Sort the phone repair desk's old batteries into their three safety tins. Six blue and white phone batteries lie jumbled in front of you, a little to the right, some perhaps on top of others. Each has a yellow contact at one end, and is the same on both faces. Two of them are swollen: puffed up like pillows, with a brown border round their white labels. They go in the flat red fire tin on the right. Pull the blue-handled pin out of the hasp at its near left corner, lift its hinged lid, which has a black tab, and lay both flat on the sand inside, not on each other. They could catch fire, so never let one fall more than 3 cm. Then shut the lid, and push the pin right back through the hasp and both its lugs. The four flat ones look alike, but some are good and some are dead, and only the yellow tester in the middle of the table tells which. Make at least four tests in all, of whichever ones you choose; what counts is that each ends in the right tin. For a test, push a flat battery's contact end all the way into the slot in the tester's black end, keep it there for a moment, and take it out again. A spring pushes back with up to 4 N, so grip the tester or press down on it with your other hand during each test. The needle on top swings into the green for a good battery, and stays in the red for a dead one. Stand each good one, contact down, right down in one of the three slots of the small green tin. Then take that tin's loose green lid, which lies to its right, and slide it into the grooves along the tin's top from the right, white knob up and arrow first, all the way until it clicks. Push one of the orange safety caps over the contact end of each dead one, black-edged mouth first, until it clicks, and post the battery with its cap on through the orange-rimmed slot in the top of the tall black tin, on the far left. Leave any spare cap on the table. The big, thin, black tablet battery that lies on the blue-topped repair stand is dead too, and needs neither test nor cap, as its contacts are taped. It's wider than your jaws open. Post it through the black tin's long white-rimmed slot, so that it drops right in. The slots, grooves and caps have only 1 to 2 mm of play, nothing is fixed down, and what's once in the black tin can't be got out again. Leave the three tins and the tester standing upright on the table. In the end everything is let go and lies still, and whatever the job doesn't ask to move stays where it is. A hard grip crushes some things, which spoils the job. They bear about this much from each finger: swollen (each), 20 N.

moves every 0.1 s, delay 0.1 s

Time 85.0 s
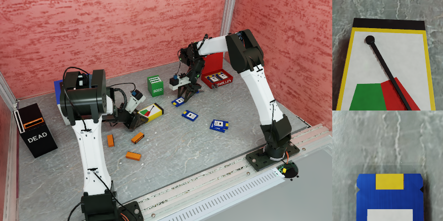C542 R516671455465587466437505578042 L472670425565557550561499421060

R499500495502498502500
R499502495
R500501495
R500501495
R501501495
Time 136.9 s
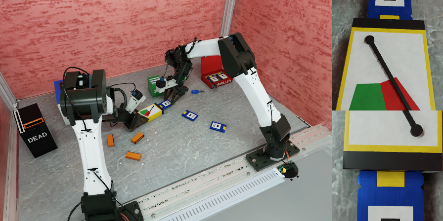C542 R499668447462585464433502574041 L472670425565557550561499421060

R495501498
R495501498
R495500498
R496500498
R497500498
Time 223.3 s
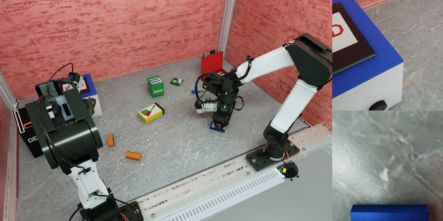C542 R549673413490600501536503593042 L428639415520548585596507473083

L589528512498546497500
L584529505497541495500
L580530501497538494500
L564526497496530494500
L550521494496523494500
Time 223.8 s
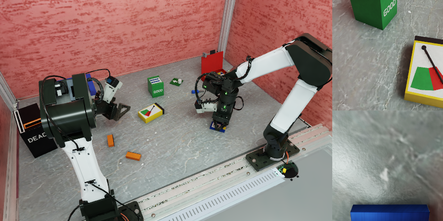C542 R549673413490600501536503593042 L460652421561550561569503428083

L529511492497514495500
L516504491498508495500
L508501491498505496500
L506500492497504496500
L505501492497503496500
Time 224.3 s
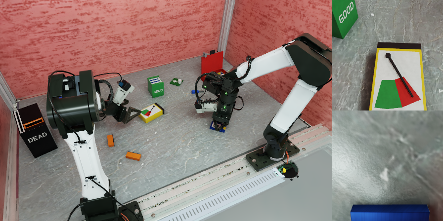C542 R549673413490600501536503593042 L464653421566550556564503423083

L505501492497503495500
L505502493497502496500
L504502494498502497500
L502503495
L501503497
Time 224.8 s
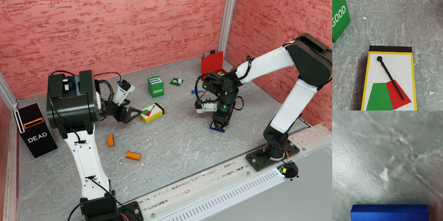C542 R549673413490600501536503593042 L466653420569548554561500421083

L501503497
L500504498
L499503498
L500503499
L500502499
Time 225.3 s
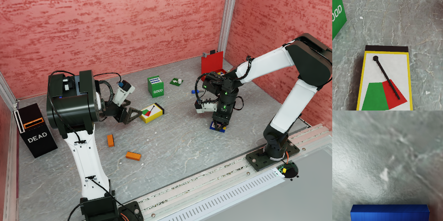C542 R549673413490600501536503593042 L466653419570548553561499421083

hold
hold
hold
hold
R498494502501500501500 L502506504
R495489504502500502500 L504513507
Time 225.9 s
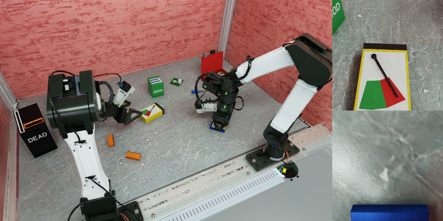C542 R549673413490600501536503593042 L466654419570549553561499421083

R493479506503500503500 L509526511
R490470508504500505500 L513534515
R491468512503497504500 L514531516
R496471513501494501500 L509523517501497501500
R502484517499473497500 L504513516503496502500
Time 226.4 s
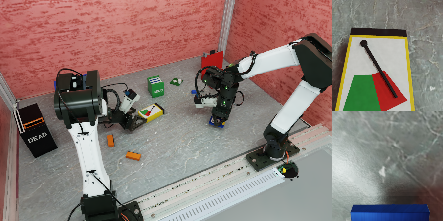C542 R547665415488599503534502594042 L471667421571549550559496419083

R505494521497453494500 L503508516503496502500
R504502520497440494500 L502506514503496502500
R501503517498434497500 L501505511502497501500
R498501515499432500500 L499501509502497501500
R497499516500432502500 L498499508501497501500
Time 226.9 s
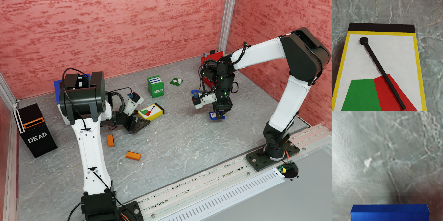C542 R549665422496600495476504597042 L472670424571549552560498420083

R496502524500433503500 L498498507501497501500
R497505531500433504500 L498499507500497501500
R497509528500449504500 L498499506500497501500
R497512522500464504500 L498499505
R498513509499478503500 L499499505
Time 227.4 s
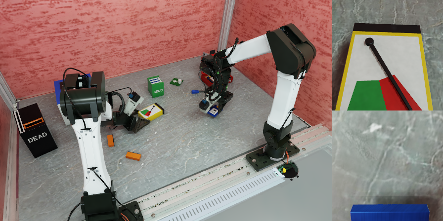C542 R550668432499600492421504561042 L472670425569549553561498421083

R498513504498487502500 L499498504
R499511502498493502500 L500498503
R500509499498496501500 L500498502
R501507498498498501500
R502506497
